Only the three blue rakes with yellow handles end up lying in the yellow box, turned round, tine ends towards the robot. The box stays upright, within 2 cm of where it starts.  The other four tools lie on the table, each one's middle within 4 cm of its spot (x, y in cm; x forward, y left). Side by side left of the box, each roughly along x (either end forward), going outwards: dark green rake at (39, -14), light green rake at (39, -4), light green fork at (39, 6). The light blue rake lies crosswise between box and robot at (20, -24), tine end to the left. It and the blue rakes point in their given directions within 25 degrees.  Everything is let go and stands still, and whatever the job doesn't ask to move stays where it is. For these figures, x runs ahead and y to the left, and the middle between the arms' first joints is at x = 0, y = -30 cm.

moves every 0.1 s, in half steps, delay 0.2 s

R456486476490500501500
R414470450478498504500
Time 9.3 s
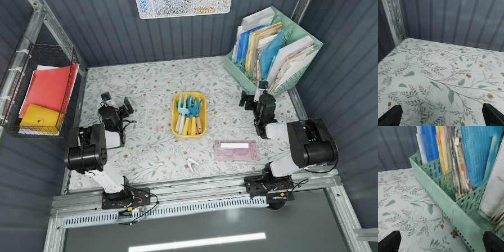C563 R573702400499532595600507499090 L410706390476527593596490527090

R379460431467498505494
R384458428461506507494
R396496421448512503484
R405530411436514498487
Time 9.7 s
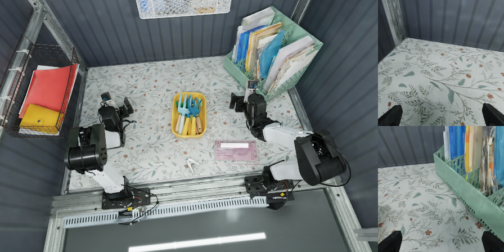C563 R552693392488539591599511508085 L410706390476527593596490527090

R410540406434516496481
R408540406434516496487
R408534404436516496481
R408528406438516497487
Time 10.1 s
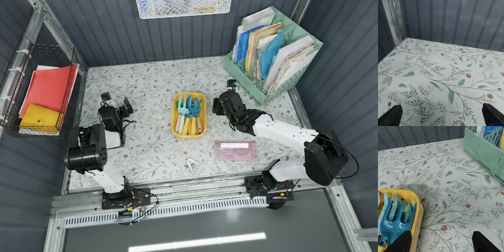C563 R529694379484564576599515507060 L410706390476527593596490527090

R411528412440514499481
R413534418440510499487
R442556447450510498493
R468572475460508499500
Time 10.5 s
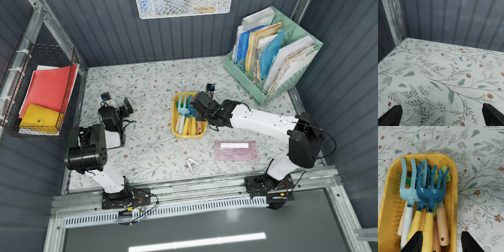C563 R509697368485582555598518501036 L410706390476527593596490527090

R493568493474506498500
R496550504486504499500
R497524506494504499500
R500514502
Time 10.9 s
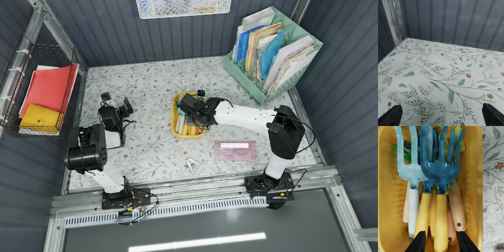C563 R505707365486590542599517496035 L410706390476527593596490527090

R502510500
R504508500
R504508500
R504508500
